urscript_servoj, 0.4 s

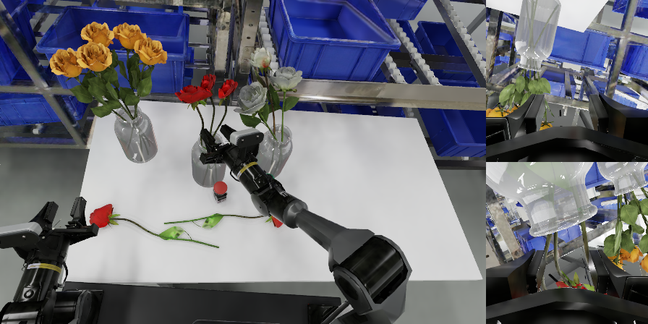R joints 39 104 -56 1 -34 21, 406 28 233, 78 61 -13, -54 77 34, 47. L joints 4 11 -9 7 17 -19, 189 325 210, 96 13 -24, -18 96 -22, 48. Camera -2 15 845, 48 -9 -88, 5 -99 13
servoj([0.6822, 1.8177, -0.9797, 0.0202, -0.6015, 0.3606]) # right
rq_move(115) # right
servoj([0.0630, 0.1982, -0.1510, 0.1143, 0.3033, -0.3399]) # left
rq_move(113) # left

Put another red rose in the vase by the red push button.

servoj([0.6822, 1.8122, -0.9793, 0.0202, -0.6011, 0.3615]) # right
rq_move(113) # right
rq_move(111) # left
